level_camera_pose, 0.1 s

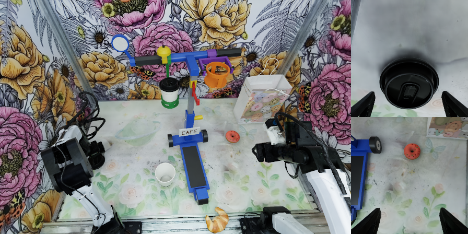R 353 624 354, -11 82 56, 98 1 18, 81. L -411 821 410, 1 100 0, 85 -1 52, 93. Camera 860, 0 77 64, 100 0 0
R588656338489582556598501518081 L397705353501600500585499552093

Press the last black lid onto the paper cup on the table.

R588656338489582556598501518082 L398708352500600500585500552094
